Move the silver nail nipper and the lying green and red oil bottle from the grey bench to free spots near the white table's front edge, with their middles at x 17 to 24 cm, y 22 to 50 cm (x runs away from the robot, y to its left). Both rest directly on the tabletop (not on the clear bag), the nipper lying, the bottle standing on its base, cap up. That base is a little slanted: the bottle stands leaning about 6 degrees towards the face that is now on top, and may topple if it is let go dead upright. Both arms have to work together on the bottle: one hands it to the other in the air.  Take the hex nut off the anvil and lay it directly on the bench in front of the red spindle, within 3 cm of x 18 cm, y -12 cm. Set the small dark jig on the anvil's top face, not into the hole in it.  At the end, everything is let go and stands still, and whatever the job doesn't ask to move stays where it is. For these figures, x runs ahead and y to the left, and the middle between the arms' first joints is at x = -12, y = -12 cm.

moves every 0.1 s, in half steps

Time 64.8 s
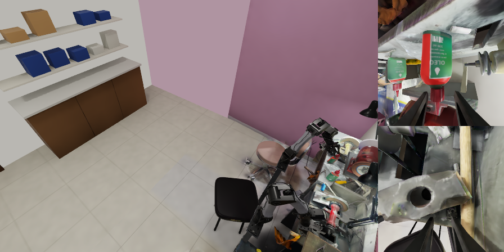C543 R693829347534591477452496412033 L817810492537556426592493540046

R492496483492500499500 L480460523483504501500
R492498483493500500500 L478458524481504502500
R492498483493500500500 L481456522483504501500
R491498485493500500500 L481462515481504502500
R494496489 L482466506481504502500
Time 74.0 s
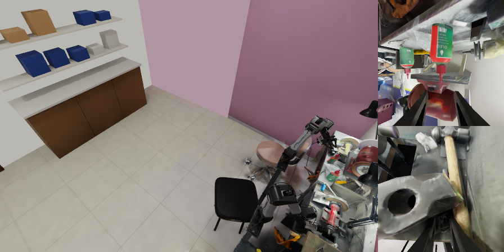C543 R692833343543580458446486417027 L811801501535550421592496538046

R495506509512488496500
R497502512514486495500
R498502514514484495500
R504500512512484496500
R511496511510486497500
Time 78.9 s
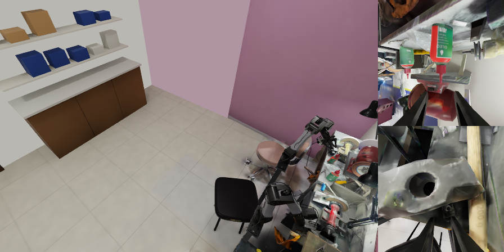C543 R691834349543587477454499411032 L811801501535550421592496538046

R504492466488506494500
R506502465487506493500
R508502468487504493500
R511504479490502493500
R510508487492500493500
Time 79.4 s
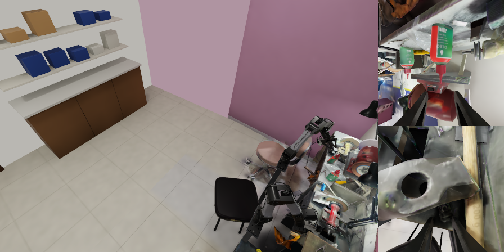C543 R690834348543587476453499412034 L811801501535550421592496538046

R510512487491500495500
R507516487491500495500
R505520486492500496500
R499522486492502499500
R500514487492500499500
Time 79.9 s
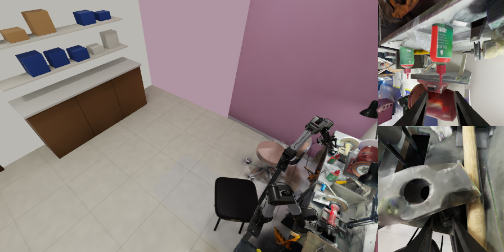C543 R692834348546586476453500412034 L811801501535550421592496538046

R506506488492500496500
R505506486493500498500
R505508486493502498500
R505506486493500498500
R506506488492500496500
R506508488490500497500
R505506486490500497500
R505508486493502498500
R505508486493502498500
R508488494491502495500
R510468500490502493500
R502472496491500492500
R500476487493498488500
R507478470485500481500
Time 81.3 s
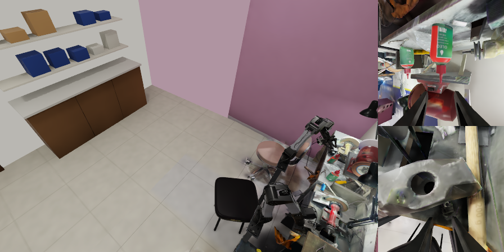C543 R690833350545586477454500411034 L811801501535550421592496538046

R510478464480500477500
R522480463476498475500
R526486462475498474500
R532478470479498476500
R536472478483498478500
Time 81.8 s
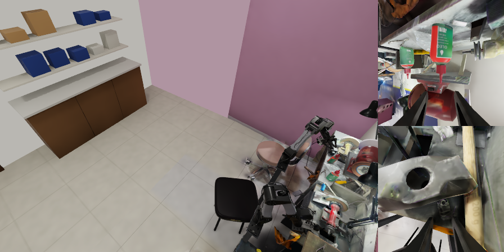C543 R689834349551583475456500410035 L811801501535550421592496538046

R527484479485500484500
R520494480486502488500
R519496478486502488500
R514500479487502490500
R511504479488502491500
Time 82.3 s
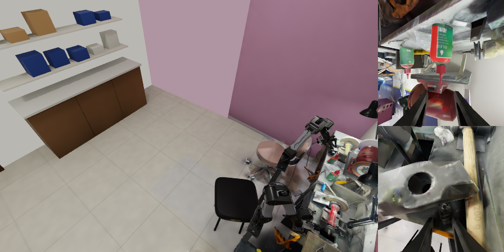C543 R691834348554581475457500410035 L811801501535550421592496538046

R508508481487502493500
R505510484488502494500
R499514483490502497500
R497518482490502500500
R503510485490502497500
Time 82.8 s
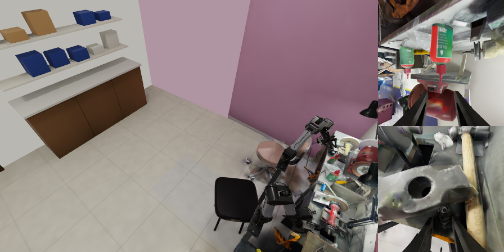C543 R693834347556578473456500410035 L811801501535550421592496538046

R509502485490502497500
R505502486490500497500
R505502486490502497500
R505504486490502497500
R505504486490500497500
R505502486492502496500
R505504486492500499500
R505504486490500497500
R505504486490500497500
R509488485492500496500
R516474485492502493500
R516468485491500495500
R516462485490500493500
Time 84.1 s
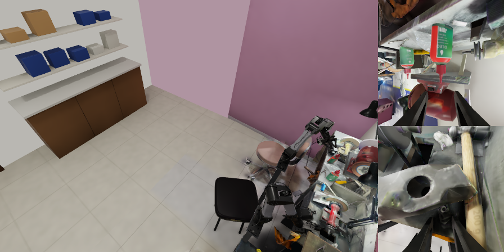C543 R692834347554579473456500410035 L811801501535550421592496538046

R515466486490500493500
R516468485491500492500
R523468485491500489500
R527468482490502487500
R528468484490500487500
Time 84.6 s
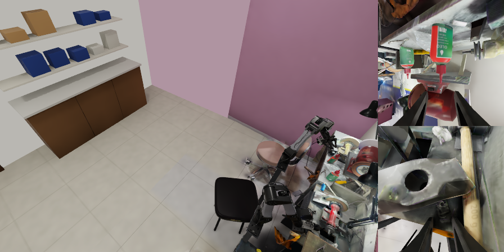C543 R690834348552581473456499410035 L811801501535550421592496538046

R528468484490500487500
R528468484489500486500
R529468482489500486500
R529468485492500486500
R527470486492502486500
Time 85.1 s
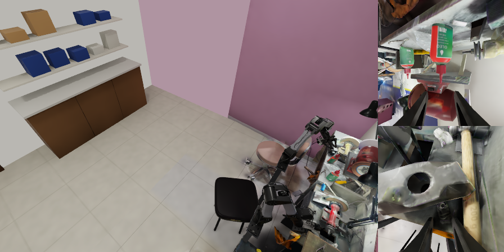C543 R691833347553580473457498410035 L811801501535550421592496538046

R523474487493502488500
R514484489495504491500
R508490491495504494500
R504494492
R502498496
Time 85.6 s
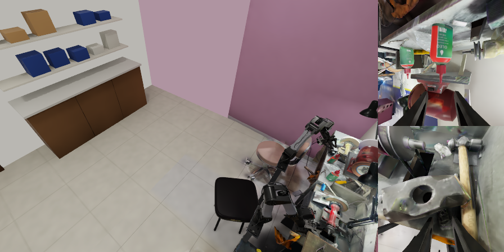C543 R694830346557577470457498410035 L811801501535550421592496538046

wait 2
R497504502
R497504502
R497504502
R497504502
R497504502
R497504502
R496504501
R496504501
R496504501
R496504501
R491516502501500504500
R486528501502500506500
R486528501502500506500
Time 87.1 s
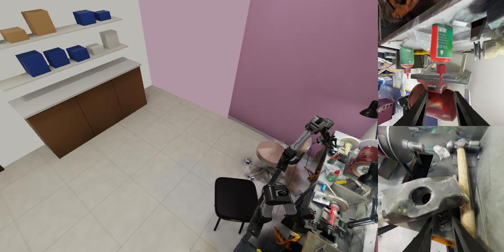C543 R694831346557576470456497410035 L811801501535550421592496538046

R487530503502498506500
R493524500
R496522501
R493524500
R493526500
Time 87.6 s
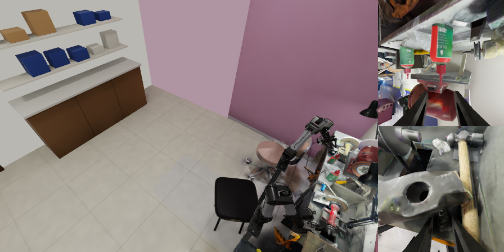C543 R693833346556577470456497410035 L811801501535550421592496538046

R493526500
R493524500
R493524500
R496516501501500502500
R498508501
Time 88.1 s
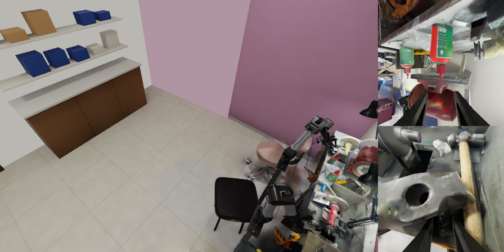C543 R694834346558576470456498410035 L811801501535550421592496538046

R496508501
R496508501
R496508501
R496508501
R496508501
R496508501
R496508501
R496508501
R496508501
R494508502
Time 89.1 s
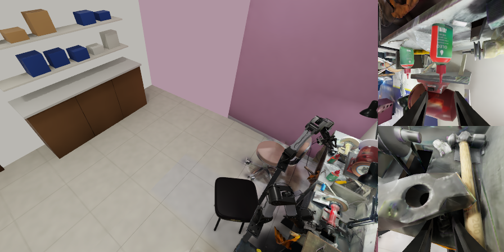C543 R695834345558576470456498410035 L811801501535550421592496538046

R494508502
R494508502
R490514503
R486520501
R482524503500498507500
R482526503500498507500
R488518501501500504480
R494510502501500502480
R490510500500500503489
R490510500501500504491
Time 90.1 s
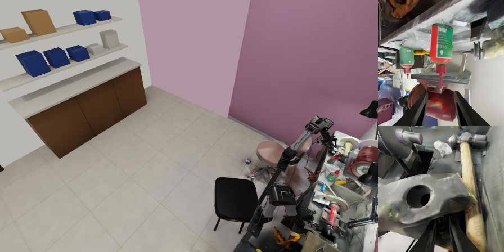C543 R695834346558576470456498410024 L811801501535550421592496538046

R490510500501500504491
R490510500501500504491
R490510500
R490510500
R490510500
R490510500
R495494504498500501490
R502478509499502498490
R501470512
R503462510
R506450511498502494490
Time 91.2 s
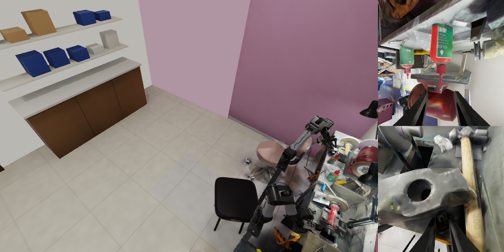C543 R693834347555578471457497410024 L811801501535550421592496538046

R515436509498502491490
R523418510497502487490
R524410512497502487490
R532418518497504492490
R538428524496504495490
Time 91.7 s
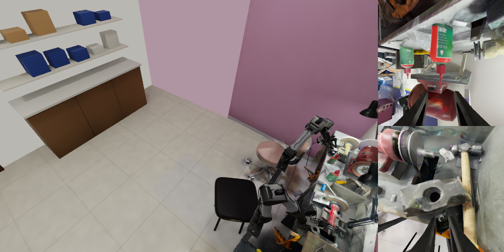C543 R695824350555579472458497409024 L811801501535550421592496538046

R551444527496504495490
R551460524498506494490
R543472517498506494490
R543472513497506490490
R545468509498506484490
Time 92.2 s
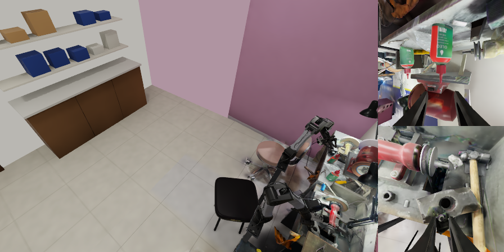C543 R702821354552581472458495409024 L811801501535550421592496538046

R546468510497506482490
R545466509497506480490
R547462509497506480490
R546462507499504478490
R545468509498504481490
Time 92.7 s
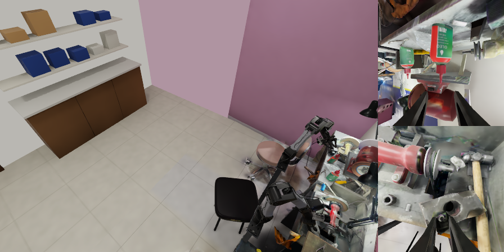C543 R704822355551581470457494410024 L811801501535550421592496538046

R540474507499502483490
R539474508499502483490
R533474507499502483490
R529472508499500483490
R529472508499502483490
R529474508499502483490
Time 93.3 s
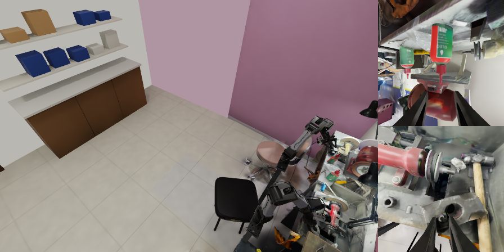C543 R706822355551581470457494410024 L811801501535550421592496538046

R529474508499502483490
R528474506501500484490
R524474502500502487490
R519478498500502490490
R512484499500502493490
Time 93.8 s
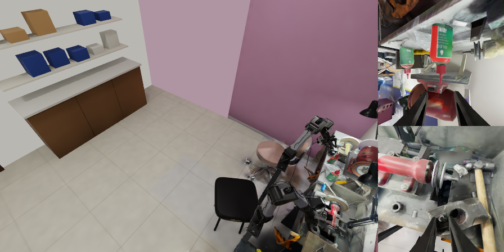C543 R709820356556578470456497410024 L811801501535550421592496538046

R504492499
hold
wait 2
R494512502
R491524502500500503490
R491528502
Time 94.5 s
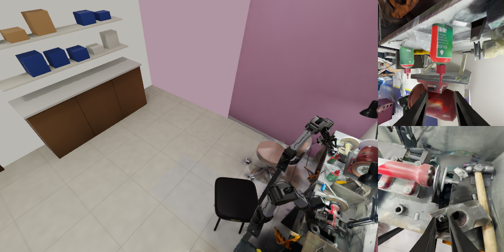C543 R710819356558576470456498410024 L811801501535550421592496538046

R487534500498500507490
R482540499499500508490
R480540497499500508490
R480540497499500508490
R483538498499500508490
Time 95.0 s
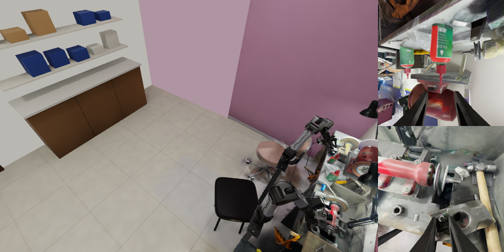C543 R710821356558576469456498410024 L811801501535550421592496538046

R483538498499500508490
R486524498499500506490
R490512497
R489512499
R489512499
R489512499
R489512499
R489512499
R489512499
R489512499
R489512499
R489512499
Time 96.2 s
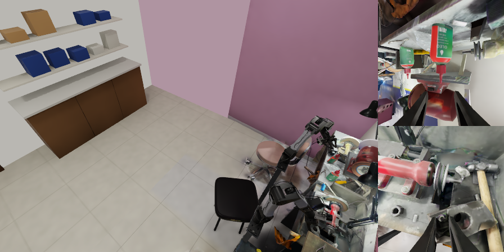C543 R711822356558576469456498410023 L811800501535550421592496538046

R490512497
R492510499
R492508499
R493508498
R496506498
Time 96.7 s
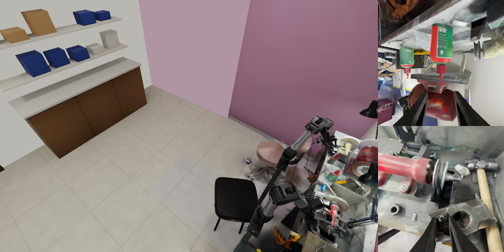C543 R710822356557577469456497410023 L811800501535550421592496538046

R497504500
R497504500
R497504500
R497504500
R497504500
R497504500
R497504500
R497504500
R497504500
R497504500
R497504500
R501498502500500500514
R507492502502500499514
R508484501500500497510
R510476503502498496500
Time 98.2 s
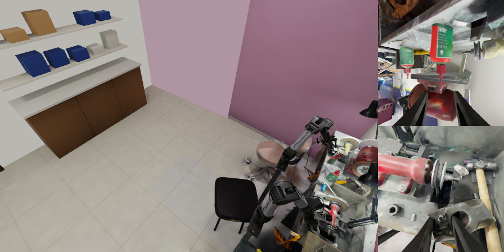C543 R710822356556576468455496411036 L811800501535550421592496538046

R508464504
R508452504
R506432508502498493500
R507418510501500492500
R496404521503498490500
R484398532503498490500
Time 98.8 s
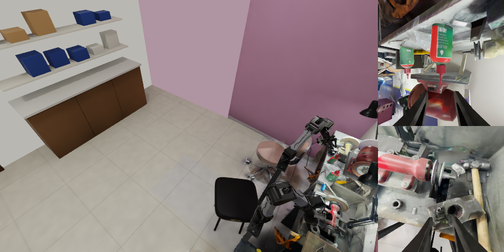C543 R706817357553579469457494410036 L811800501535550421592496538046

R476408534503500490500
R476418528503502490500
R491436515503504490500
R502448506504506489500
R512452503503504488500
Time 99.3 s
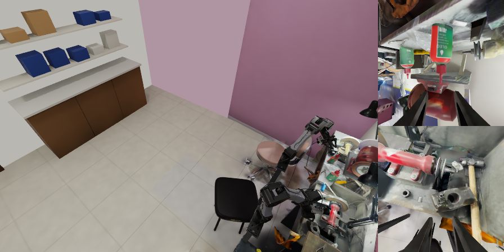C543 R700811360551580469458492410036 L811800501535550421592496538046

R516450505503504485500
R522448506504502482500
R523446507504502482500
R522454506503502485500
R512470503503502490500
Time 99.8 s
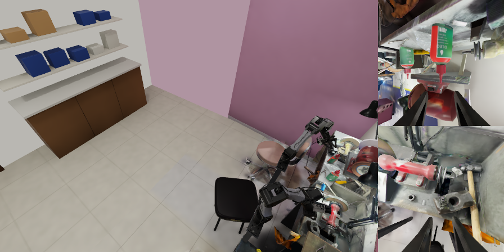C543 R703805361556577469456496410036 L811800501535550421592496538046

R503492500
hold
hold
hold
hold
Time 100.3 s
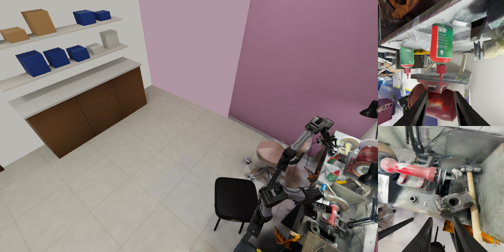C543 R703805361556577469455497411036 L811800501535550421592496538046

hold
hold
hold
hold
hold
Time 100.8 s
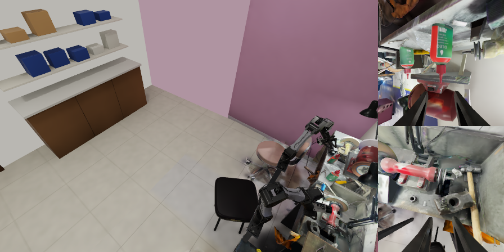C543 R703805361556577469455497411036 L811800501535550421592496538046

hold
hold
hold
hold
hold
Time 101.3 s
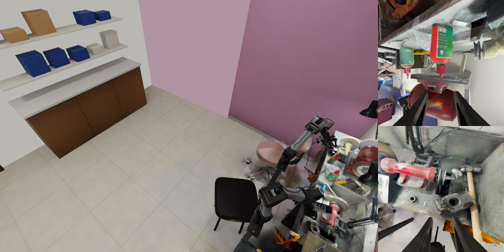C543 R703805361556577469455497411036 L811800501535550421592496538046

done
